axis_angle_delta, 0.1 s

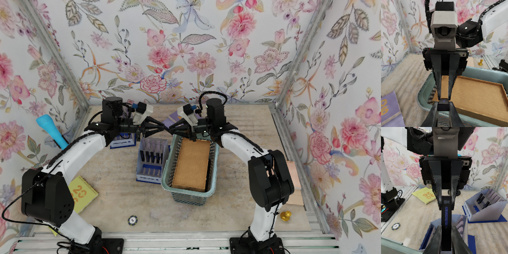R 364 14 270, -8 99 -9, 100 8 -1, 12. L 361 54 291, 9 -98 -19, -100 -9 1, 13. Camera -123 -61 884, 63 0 -78, 0 -100 -1

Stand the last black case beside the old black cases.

right position: 0.0 0.0 0.0; rotation: -0.76 0.63 -0.16 0.5; gripper: 3.4
left position: 0.0 0.0 -0.1; rotation: 0.02 1.00 -0.09 0.5; gripper: 0.8
